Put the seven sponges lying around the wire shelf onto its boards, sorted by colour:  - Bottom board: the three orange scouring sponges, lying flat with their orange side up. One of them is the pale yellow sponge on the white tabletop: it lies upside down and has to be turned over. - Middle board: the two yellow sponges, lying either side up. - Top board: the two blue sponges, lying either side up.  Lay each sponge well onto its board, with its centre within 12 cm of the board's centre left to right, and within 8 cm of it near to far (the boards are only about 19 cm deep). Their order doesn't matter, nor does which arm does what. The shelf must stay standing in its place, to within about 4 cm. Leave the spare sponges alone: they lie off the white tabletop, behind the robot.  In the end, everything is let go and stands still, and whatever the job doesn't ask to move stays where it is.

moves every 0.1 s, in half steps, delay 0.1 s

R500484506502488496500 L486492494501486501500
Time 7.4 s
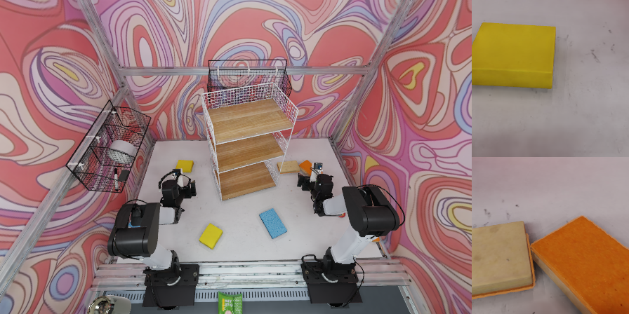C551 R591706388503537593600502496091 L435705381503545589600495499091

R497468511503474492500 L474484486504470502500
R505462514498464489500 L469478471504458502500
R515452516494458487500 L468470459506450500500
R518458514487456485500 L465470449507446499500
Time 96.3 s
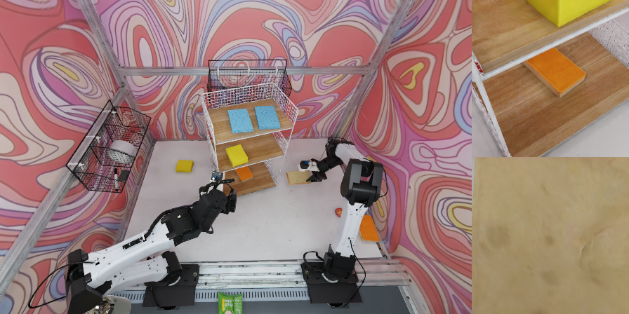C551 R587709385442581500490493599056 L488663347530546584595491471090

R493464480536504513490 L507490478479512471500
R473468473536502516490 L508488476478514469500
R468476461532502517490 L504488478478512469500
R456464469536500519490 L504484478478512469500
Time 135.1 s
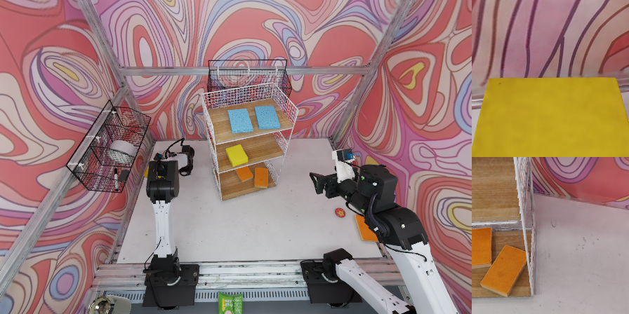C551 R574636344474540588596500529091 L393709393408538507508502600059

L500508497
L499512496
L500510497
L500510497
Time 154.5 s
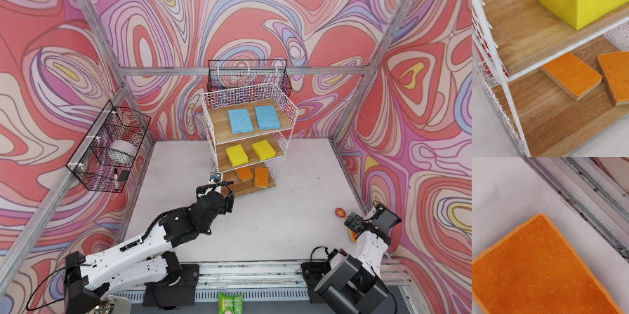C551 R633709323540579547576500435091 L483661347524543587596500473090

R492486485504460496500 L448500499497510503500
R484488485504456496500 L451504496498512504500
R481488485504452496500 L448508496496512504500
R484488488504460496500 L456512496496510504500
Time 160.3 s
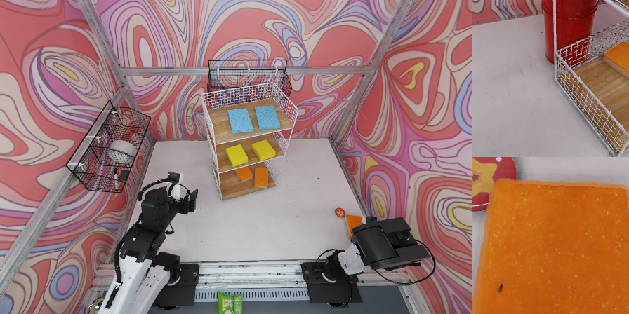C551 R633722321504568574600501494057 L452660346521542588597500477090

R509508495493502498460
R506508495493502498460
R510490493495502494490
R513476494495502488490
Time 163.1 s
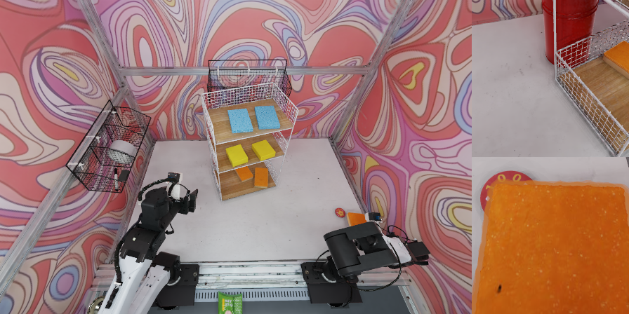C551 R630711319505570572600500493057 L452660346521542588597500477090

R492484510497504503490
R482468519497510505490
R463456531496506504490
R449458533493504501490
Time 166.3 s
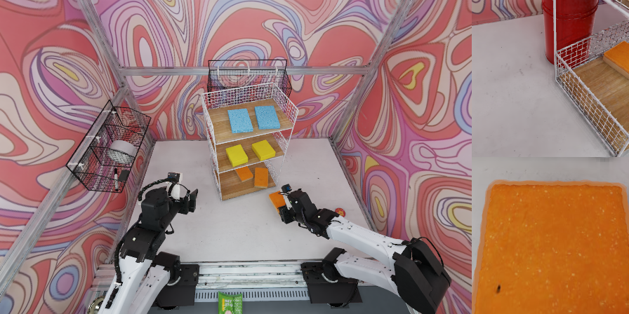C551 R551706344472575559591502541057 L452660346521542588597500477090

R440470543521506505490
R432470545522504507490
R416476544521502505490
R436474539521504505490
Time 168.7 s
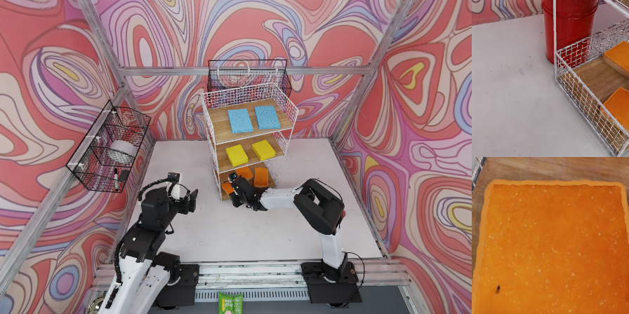C551 R499718367460573555583502556057 L452660346520542588597500477090

R492492539513506502490
R494496538513506502490
R497498535511506501490
R501498531511506501490
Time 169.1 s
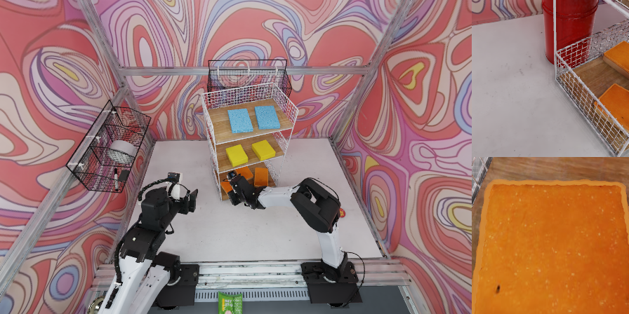C551 R497718370460572556583502556057 L452660346520542588597500477090

R503496527510504499490
R504496523510504499525
R506496522510506499525
R506496522510506499522
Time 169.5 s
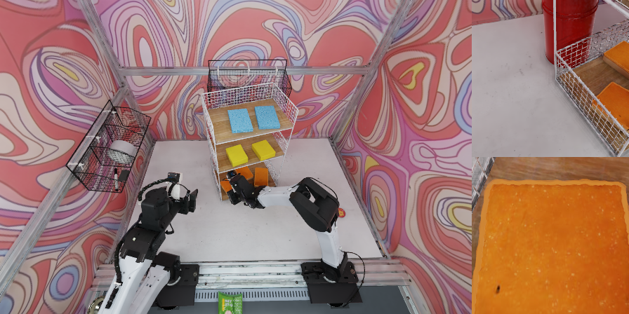C551 R497719371459572556582502557069 L452660346520542588597500477090

R507498520509506498500
R507498520507506499500
R506498516507506499500
R505496512504504499500
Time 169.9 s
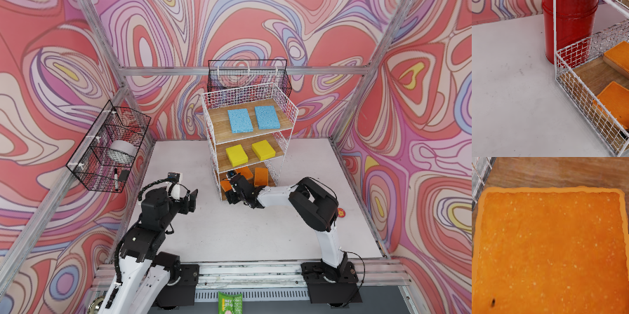C551 R497719372459571558583502556080 L452660346520542588597500477090

R504496507
R503496503
hold
R499496499
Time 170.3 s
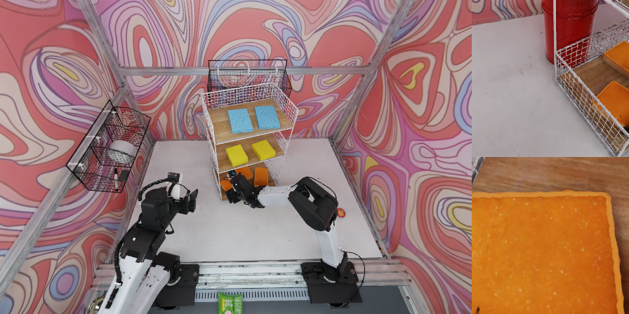C551 R497719373461570560584500555080 L452660346520542588597500477090

R499496499
R499496499
R499496499
R499496499
R499496499
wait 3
R509488484
R519480467501502501500
R533470444
R542460430501500501500
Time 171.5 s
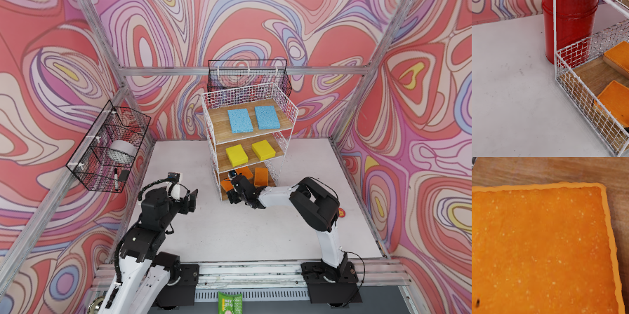C551 R500719372462571560584499554080 L452660346520542588597500477090

R526460445
R532454452503498506511
R545456454503496506511
R560456447503496506506
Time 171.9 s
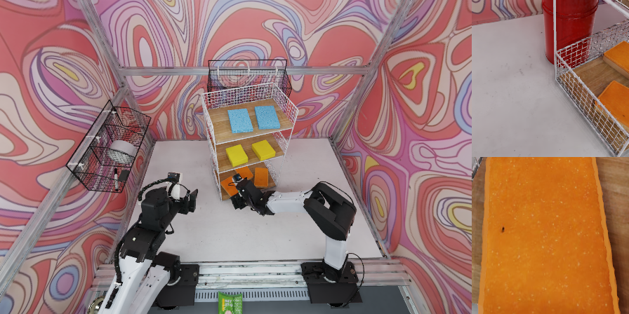C551 R505713363461570560583499556088 L452660346520542588597500477090

R575434457505492509500
R587418468508490509500
R603410483507490507500
R609412493507490505500
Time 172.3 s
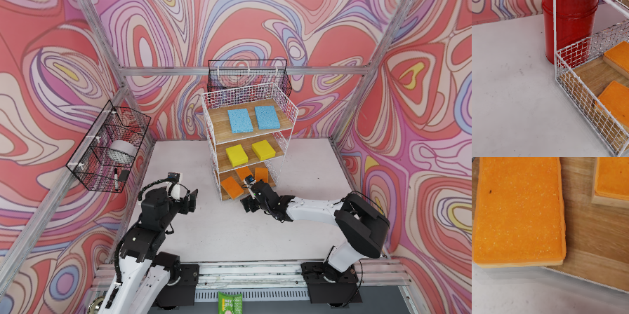C551 R518702358457566562582500557091 L451660346520542588597500477090

R595434492501490501500
R581458486499490499500
R551490479493488495500
R530508476490488495500
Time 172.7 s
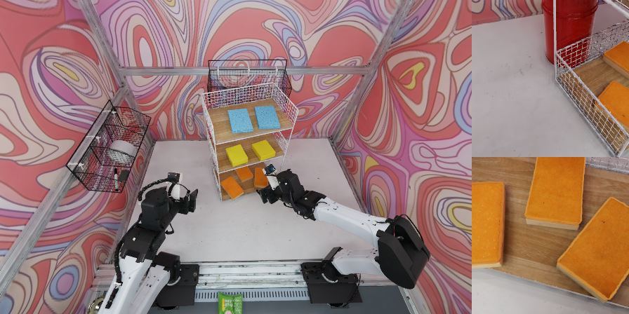C551 R534687361456560567583499556091 L451660346520542588597500477090

R515514478492490497500
R514510482493492498500
R514502485496494501500
R509500486497496503500
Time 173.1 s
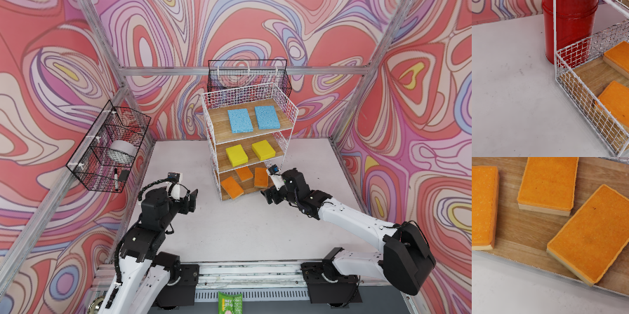C551 R538687359456563564582498558091 L451660346520542588597500477090

R502502487497496503500
R499506487497496503500
R498508489497496503500
R498506489497496503500
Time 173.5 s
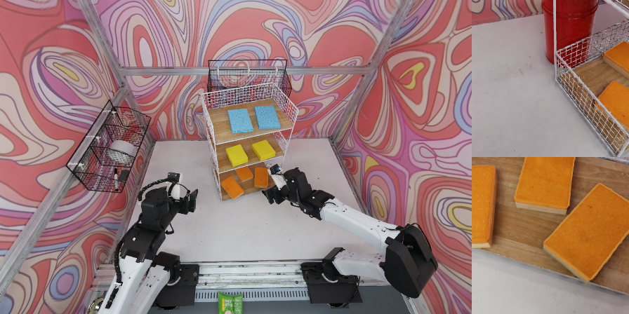C551 R539686359456563564582498557091 L451660346520542588597500477090

R498506489497496503500
R498504491
R497502494
hold
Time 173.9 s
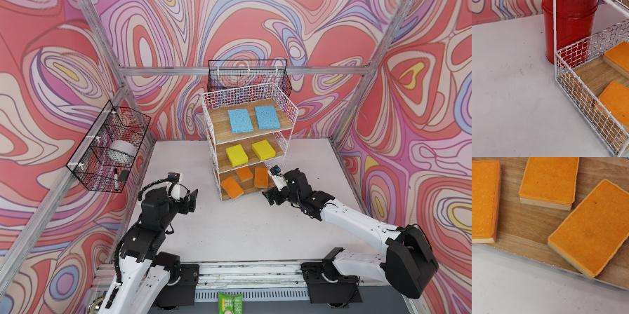C551 R539687358455563563581499559091 L451660346520542588597500478090

hold
hold
hold
hold
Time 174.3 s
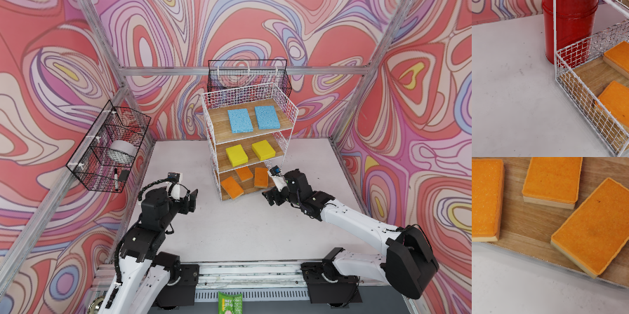C551 R539687358454563563581500559091 L451660346520542588597500478090

hold
hold
hold
hold
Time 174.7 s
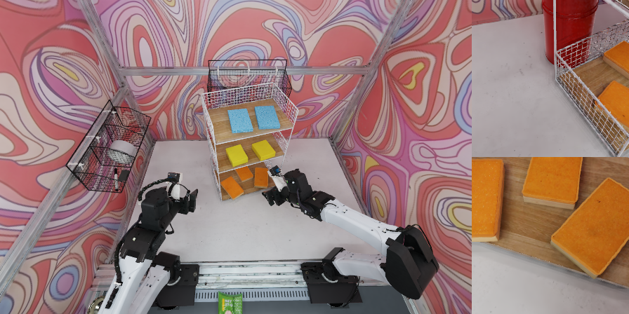C551 R539687358454563563581500559091 L451660346520542588597500478090

hold
hold
hold
hold
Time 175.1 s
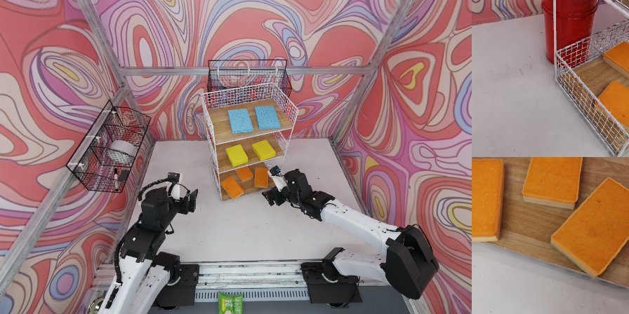C551 R539687358454563563581500559091 L451660346520542588597500478090

hold
hold
hold
hold
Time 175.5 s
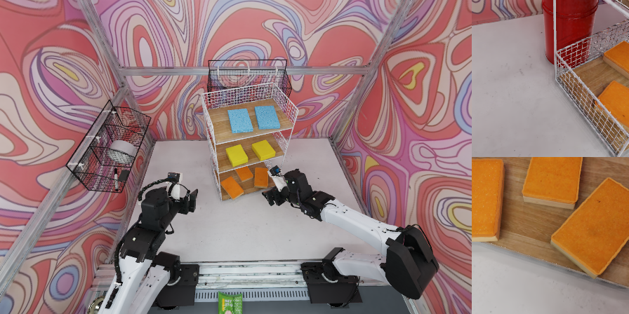C551 R539687358454563563581500559091 L451660346520542588597500478090

done
